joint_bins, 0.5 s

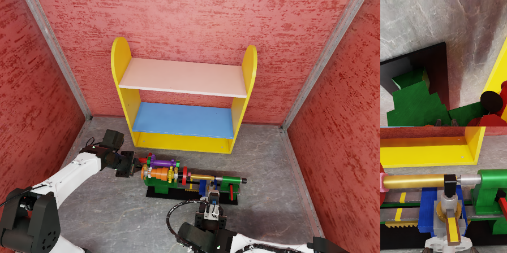R joints 73 73 35 -23 64 59, 217 -119 148, 92 -8 -38, -8 -100 1, 34. L joints -10 93 66 -39 24 -95, 354 176 129, 30 -46 -84, 93 -7 37, 9. Camera -60 -33 882, 66 0 -75, 4 -100 3

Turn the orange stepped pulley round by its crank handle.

128 128 128 128 128 128 93 130 142 155 112 129 130 0
